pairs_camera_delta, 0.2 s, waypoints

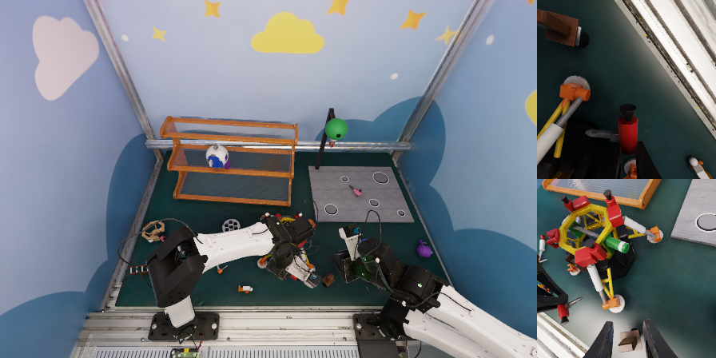R 207 236 760, -46 -2 89, 88 -16 46, 26. L 65 292 786, 23 68 69, -60 66 -45, 15. Camera 882, 2 -64 -77

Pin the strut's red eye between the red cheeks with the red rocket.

R: position x=+0 y=+0 z=+0 rotation rx=-0.2 ry=-0.1 rz=-0.4 grip=+1 | L: position x=+23 y=-86 z=-42 rotation rx=-4.6 ry=-3.3 rz=-34.9 grip=-15
